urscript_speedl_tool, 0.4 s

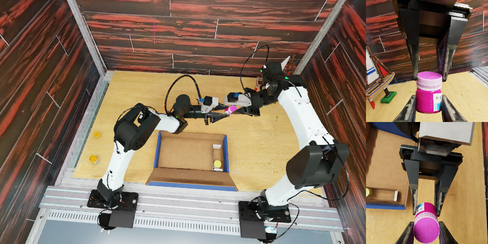R 212 631 479, -58 78 23, -4 -31 95, 31. L 187 662 488, 98 -15 -9, -6 20 -98, 31. Camera 883, 1 84 55, 100 -1 0

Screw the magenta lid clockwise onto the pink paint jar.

speedl(in_tool([0.002, 0.000, 0.001, -0.01, 0.00, 1.93]), a=5) # right
rq_move(200) # right
speedl(in_tool([-0.001, -0.001, -0.001, 0.00, 0.00, 0.00]), a=5) # left
rq_move(201) # left
